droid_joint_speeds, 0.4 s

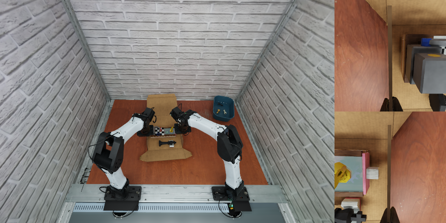R joints 40 118 98 -59 10 34, 357 -43 90, 23 -2 -97, 9 -100 4, 2. L joints -20 98 71 -51 -7 -25, 336 194 90, 22 4 -98, 8 -100 -2, 3. Camera -124 64 901, 63 -1 -78, 0 -100 1

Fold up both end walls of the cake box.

[0.00, 0.00, -0.01, 0.01, 0.00, 0.00, 1.00, 0.00, 0.01, 0.00, -0.01, 0.00, 0.00, 1.00]
